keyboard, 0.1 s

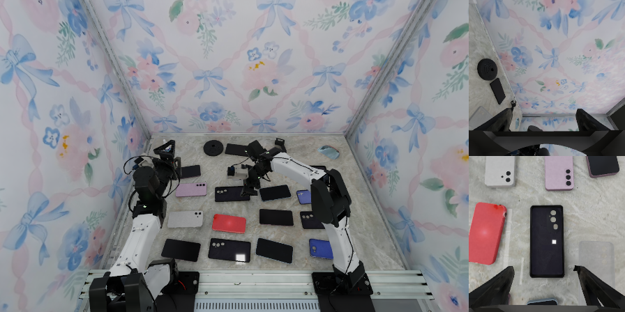R 34 808 481, -49 87 -2, -3 0 100, 91. L -218 584 492, 21 0 98, 0 -100 0, 91. Camera 885, 0 78 63, 100 0 0

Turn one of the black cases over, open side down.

R> a4 f8
